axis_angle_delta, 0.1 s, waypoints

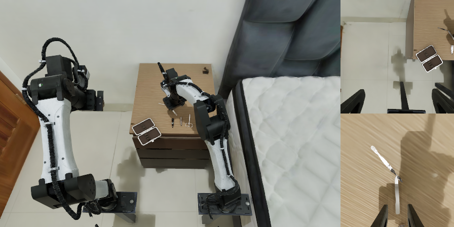R 457 -19 522, 23 11 -97, 56 -83 3, 27. L 270 280 792, 47 2 -88, 3 -100 0, 94. Camera -157 -20 1374, 56 1 -83, 2 -100 0

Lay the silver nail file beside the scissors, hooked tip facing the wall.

right position: 0.4 0.4 0.5; rotation: 0.60 0.12 0.79 3.0; gripper: 2.8
left position: 0.0 0.0 0.0
